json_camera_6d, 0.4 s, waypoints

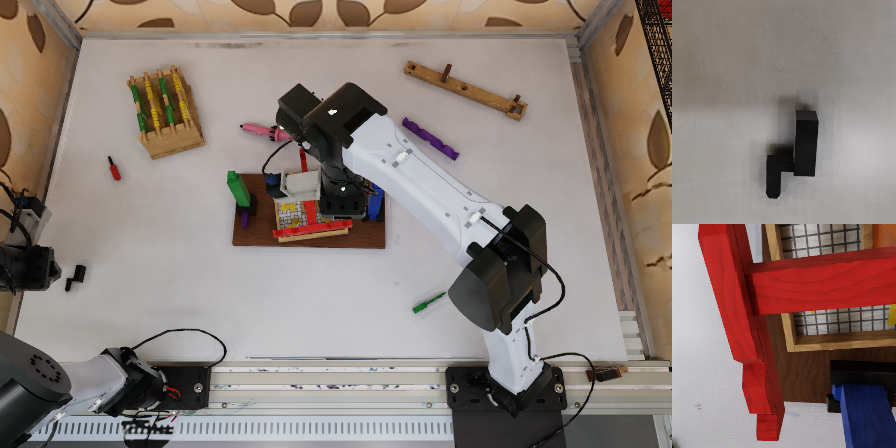R 12 -26 750, 2 39 92, 2 -92 39, 21. L -493 84 787, -1 20 98, 100 1 1, 26. Camera 856, 0 -33 -94
{"right": {"position": [0.012, -0.026, 0.750], "rotation": [-0.999, -0.010, 0.031, 0.021, -0.922, 0.387], "gripper": 0.021}, "left": {"position": [-0.493, 0.084, 0.787], "rotation": [0.012, -0.979, 0.202, 1.000, 0.013, 0.006], "gripper": 0.026}}

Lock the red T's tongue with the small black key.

{"right": {"position": [0.012, -0.026, 0.750], "rotation": [-1.000, -0.009, 0.029, 0.019, -0.922, 0.387], "gripper": 0.021}, "left": {"position": [-0.500, 0.097, 0.778], "rotation": [0.036, -0.999, -0.011, 0.999, 0.036, -0.013], "gripper": 0.026}}
